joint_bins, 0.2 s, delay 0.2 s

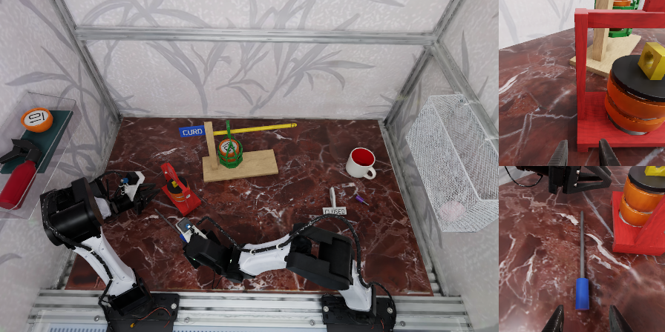R joints 77 119 65 18 23 16, 186 191 60, 56 63 -53, 75 -66 0, 39. L joints 31 112 41 18 71 51, 366 337 53, 65 -72 -26, -74 -67 1, 27. Camera -146 6 945, 57 0 -82, 2 -100 1

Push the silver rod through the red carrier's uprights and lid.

126 141 137 133 125 126 108 119 131 126 155 122 104 70
